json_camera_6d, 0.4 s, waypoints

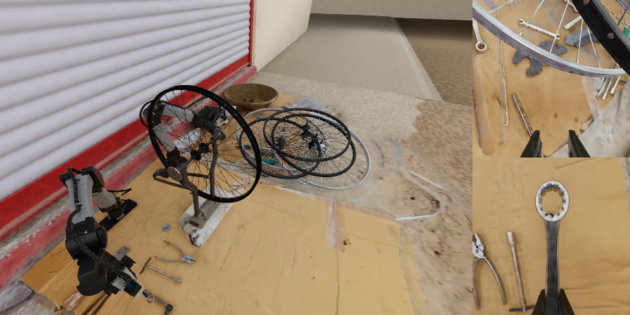R -323 414 689, 43 76 49, -51 66 -56, 11. L -85 -140 1415, 67 43 61, 49 36 -79, 26. Camera 887, 0 -79 -61
{"right": {"position": [-0.323, 0.414, 0.689], "rotation": [0.745, 0.008, -0.667, -0.507, 0.656, -0.560], "gripper": 0.011}, "left": {"position": [-0.085, -0.140, 1.415], "rotation": [0.558, -0.829, -0.032, 0.493, 0.363, -0.791], "gripper": 0.026}}

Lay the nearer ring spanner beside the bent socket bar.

{"right": {"position": [-0.345, 0.509, 0.717], "rotation": [0.843, 0.060, -0.535, -0.473, 0.556, -0.683], "gripper": 0.000}, "left": {"position": [-0.109, -0.121, 1.501], "rotation": [0.598, -0.802, 0.003, 0.636, 0.471, -0.612], "gripper": 0.024}}
